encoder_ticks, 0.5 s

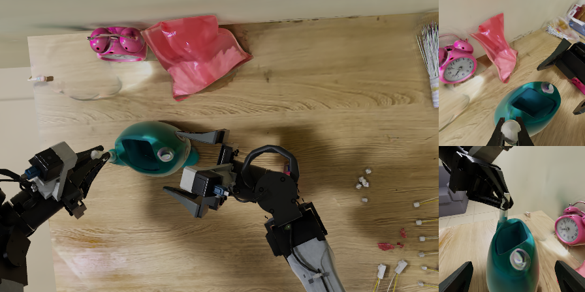R joints 27 130 74 42 -49 -10, 338 207 116, -1 99 -15, 100 1 0, 92. L joints 24 85 47 -27 59 46, 322 324 138, 70 -53 -47, -48 -84 23, 13. Camera 480 134 809, -14 2 -99, 24 -97 -5
2350,3524,2893,2524,1495,1934,92,2319,3012,2588,1738,2716,2567,13

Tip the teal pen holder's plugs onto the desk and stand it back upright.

2350,3524,2893,2524,1495,1934,92,2318,3024,2580,1747,2715,2565,0
